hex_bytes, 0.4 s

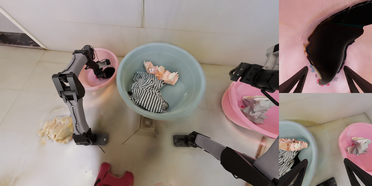R 434 354 214, 25 77 58, 92 0 -40, 91. L -315 698 459, 24 96 11, 42 0 -91, 91. Camera 728, -1 93 37, 100 1 0

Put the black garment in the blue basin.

8008008008008008000137B68268B1800800800000
